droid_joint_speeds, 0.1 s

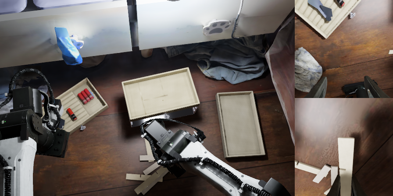R joints 38 100 66 -57 0 97, 230 -66 59, -3 -1 -100, -86 -52 3, 18. L joints 3 98 92 -84 0 18, 306 265 180, -1 0 -100, -26 -97 0, 60. Camera 143 26 967, 32 -5 -95, -14 -99 0

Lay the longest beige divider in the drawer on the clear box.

[-0.04, -0.03, 0.09, -0.08, 0.01, -0.04, 0.88, 0.00, 0.00, 0.00, 0.00, 0.00, 0.00, 0.36]
